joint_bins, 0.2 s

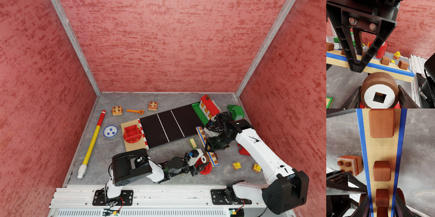R joints 15 74 63 -74 -18 0, 200 -196 148, 2 31 -95, 28 -91 -29, 31. L joints -72 112 40 68 -2 -9, 153 -164 128, 33 -94 -6, -93 -33 16, 52. Camera -119 58 886, 63 -1 -78, -1 -100 1

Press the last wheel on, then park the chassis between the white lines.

128 128 128 128 131 127 0 128 127 128 128 127 128 180
